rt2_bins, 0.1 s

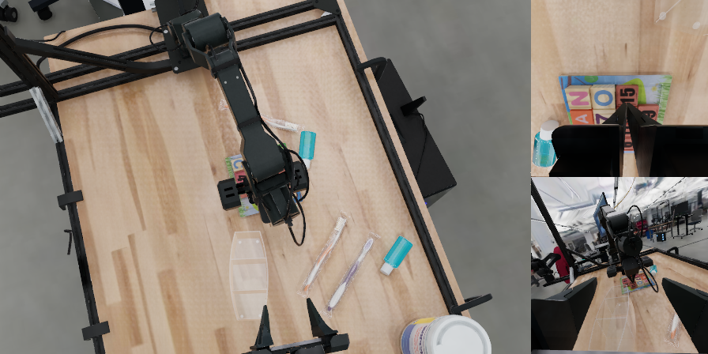R 26 -216 185, 11 99 -1, 95 -11 -28, 80. L 56 45 32, -1 4 -100, -100 2 1, 0. Camera -28 -254 1156, 9 28 -96, 96 -29 0

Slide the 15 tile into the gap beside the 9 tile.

0 128 128 128 128 128 128 0 128 128 128 128 128 128 255
